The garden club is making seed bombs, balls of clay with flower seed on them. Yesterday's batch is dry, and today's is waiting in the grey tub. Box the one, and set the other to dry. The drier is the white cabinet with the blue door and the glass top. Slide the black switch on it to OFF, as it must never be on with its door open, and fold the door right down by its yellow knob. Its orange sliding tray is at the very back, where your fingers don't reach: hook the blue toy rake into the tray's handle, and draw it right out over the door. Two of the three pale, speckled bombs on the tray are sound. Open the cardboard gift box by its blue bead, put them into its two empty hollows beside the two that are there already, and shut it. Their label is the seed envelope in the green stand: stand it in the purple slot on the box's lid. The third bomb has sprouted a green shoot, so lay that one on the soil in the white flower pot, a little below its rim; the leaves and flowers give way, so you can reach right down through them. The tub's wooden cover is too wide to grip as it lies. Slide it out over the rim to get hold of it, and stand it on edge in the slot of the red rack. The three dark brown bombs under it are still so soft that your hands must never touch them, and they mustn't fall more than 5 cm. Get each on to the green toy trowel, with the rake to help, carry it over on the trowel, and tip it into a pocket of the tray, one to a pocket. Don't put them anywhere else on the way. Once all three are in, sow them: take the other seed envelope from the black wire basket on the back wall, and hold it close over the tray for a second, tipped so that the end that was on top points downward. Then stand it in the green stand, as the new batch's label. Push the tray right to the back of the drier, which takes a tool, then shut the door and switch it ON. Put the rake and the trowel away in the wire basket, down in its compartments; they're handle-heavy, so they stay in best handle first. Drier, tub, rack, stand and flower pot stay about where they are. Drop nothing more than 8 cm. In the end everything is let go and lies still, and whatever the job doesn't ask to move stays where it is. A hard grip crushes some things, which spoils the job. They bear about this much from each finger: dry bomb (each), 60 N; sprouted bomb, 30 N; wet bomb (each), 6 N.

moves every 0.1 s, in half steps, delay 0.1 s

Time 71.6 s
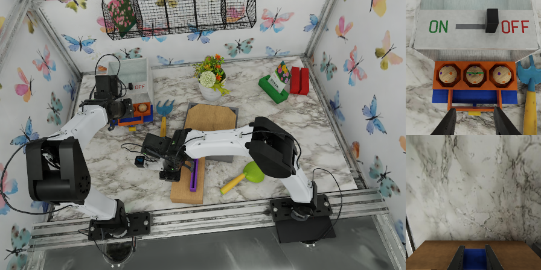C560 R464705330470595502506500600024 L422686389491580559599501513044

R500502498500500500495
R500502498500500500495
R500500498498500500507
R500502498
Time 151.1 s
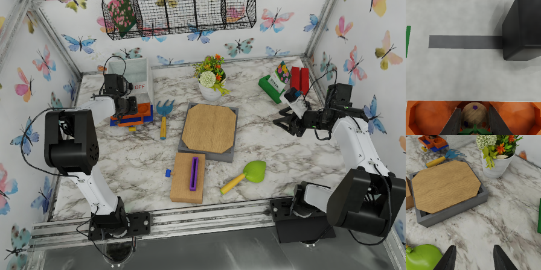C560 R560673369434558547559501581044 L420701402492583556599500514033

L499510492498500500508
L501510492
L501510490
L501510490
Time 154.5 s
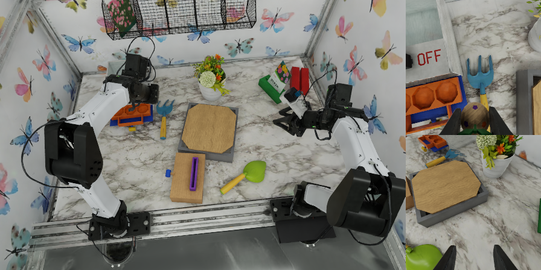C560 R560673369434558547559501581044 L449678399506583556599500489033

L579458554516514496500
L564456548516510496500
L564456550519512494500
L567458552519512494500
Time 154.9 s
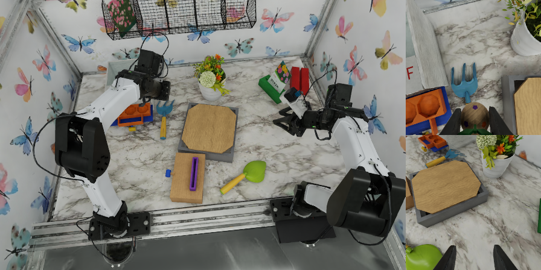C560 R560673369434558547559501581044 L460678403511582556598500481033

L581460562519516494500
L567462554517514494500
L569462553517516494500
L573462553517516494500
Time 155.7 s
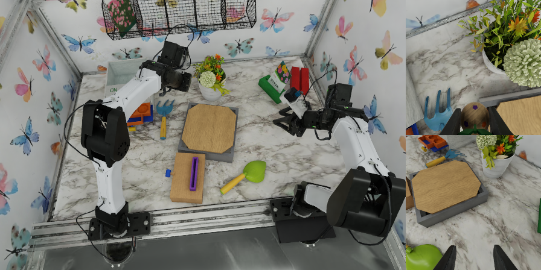C560 R560673369434558547559501581044 L481678415521579557594500466033

L587470556515520493500
L585474556517518494500
L573474553515516493500
L562488548515512491500
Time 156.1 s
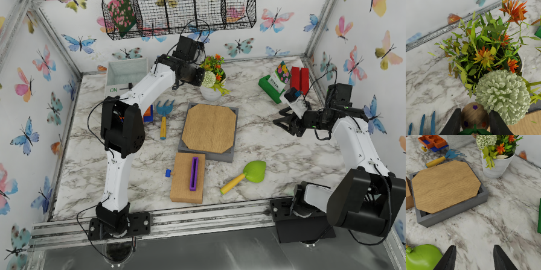C560 R560673369434558547559501581044 L494679422527577558590501457033

L554498549515510491500
L540506544515506491500
L534504545517504492500
L528500541517502492500
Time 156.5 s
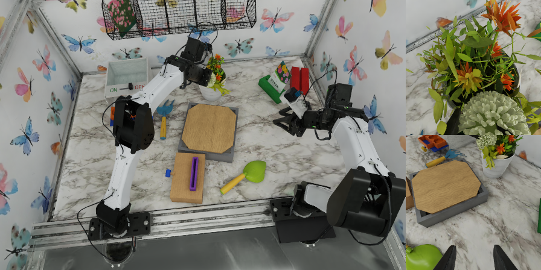C560 R560673369434558547559501581044 L499685427529577556589500453033

L530496541519502490500
L530496541519502490500
L529496539517502492500
L525496534515502491500
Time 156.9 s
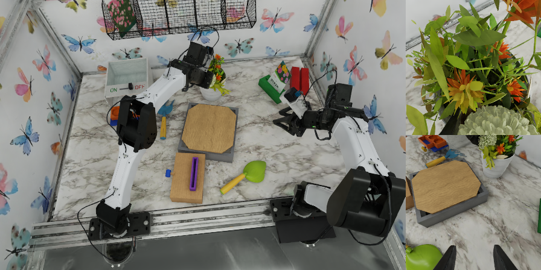C560 R560673369434558547559501581044 L501690429530577557588500453033

L523492532515502493500
L521488530515502493500
L521492528513502493500
L520498526511500495500
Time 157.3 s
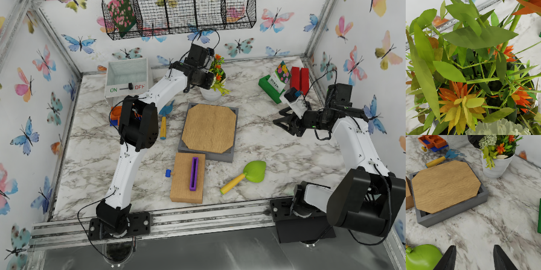C560 R560673369434558547559501581044 L501692430530576558588500453033

L518504526509500495500
L518506524509500495500
L516506520506500497500
L514506517506500497500
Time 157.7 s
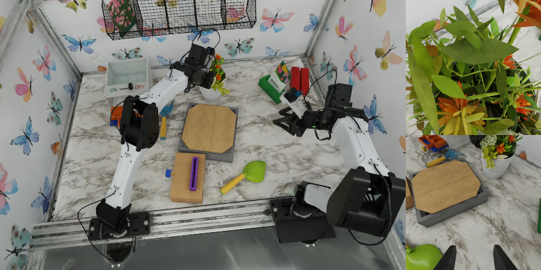C560 R560673369434558547559501581044 L502692432531574559588500453033

L513506515506500497500
L513506515506500497500
L513508515504500496500
L513508513504500496500
L513508513504500496500
L513508513504500496500
L513508513504500496500
L513508513504500496500
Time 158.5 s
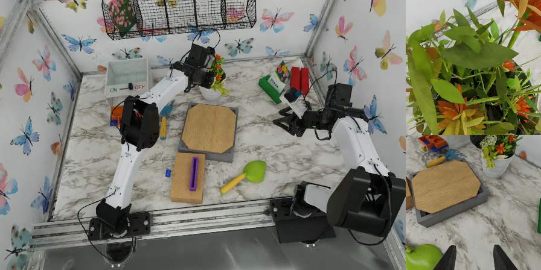C560 R560673369434558547559501581044 L502692432531574559588500453033

L511506513
L509508511
L507506507
L506508503
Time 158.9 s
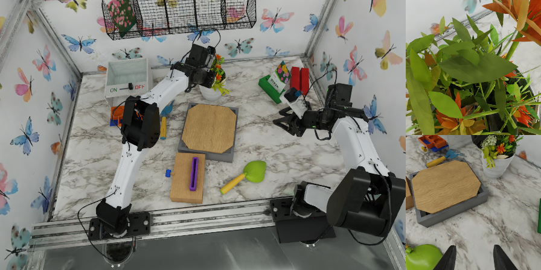C560 R560673369434558547559501581044 L503692433532573561588500453033

L506508503
L506506503
L506508503
L506506503
L504508502
L504508502
L506508503
L506508503
L506508503
L506508503
L506508503
L504508502500500500514
L504506502500500500509
hold
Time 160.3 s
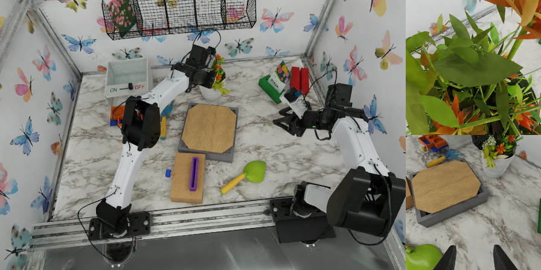C560 R560673369434558547559501581044 L504694434532573560588501453041

L500484502
L496482504
L496482504
L496482504
L496482504
L496482504
L496482504
L496482504
L492472495
L489460489500500500500
L487448485
L486434481
L482416474
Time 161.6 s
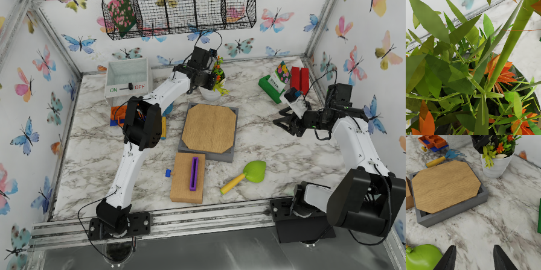C560 R560673369434558547559501581044 L504695433532574559588501452042

L481396470
L480374460502504498500
L479358450504508498500
L463360428504524500500
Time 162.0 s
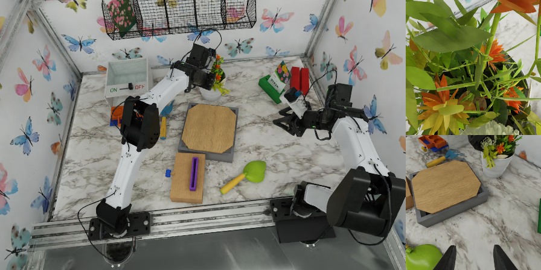C560 R560673369434558547559501581044 L503691429531577556588500452042

L444370410502538504500
L416400392493550509500
L396422390489558513500
L386448383484564521500
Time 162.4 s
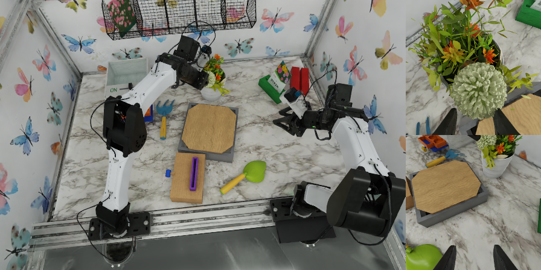C560 R560673369434558547559501581044 L494679416536581546579500438042

L389464375482568524500
L407474381483572529500
L420480386485574531500
L441486404489574533500
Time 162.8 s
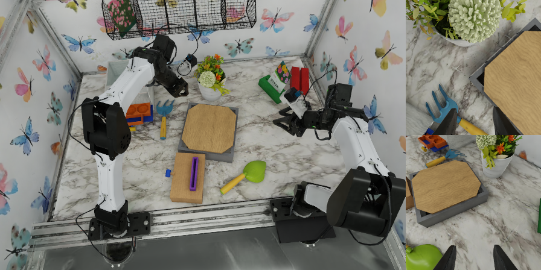C560 R560673369434558547559501581044 L477679402535590525558500418042

L453488417493572533500
L466492437497570536500
L473504447496570540500
L482520458498568542500
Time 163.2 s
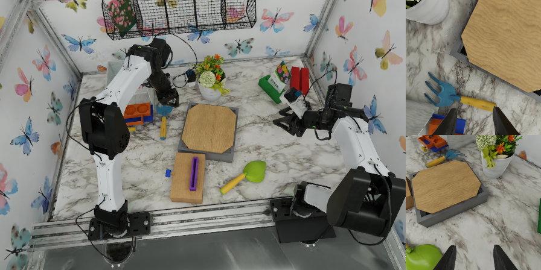C560 R560673369434558547559501581044 L471681392525596510528502404042

L491530463496568542500
L501546470499558536500
L510556479501548528500
L508564475498530520500
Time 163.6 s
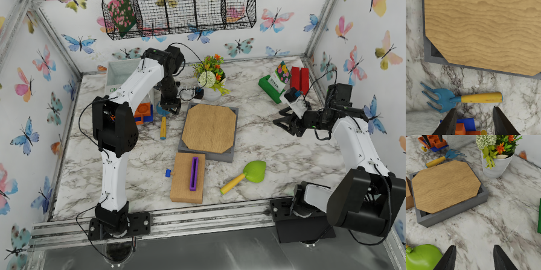C560 R560673369434558547559501581044 L472689388509600502496502400042

L509572471493516511500
L502546482495506506500
L499516492
L496492500
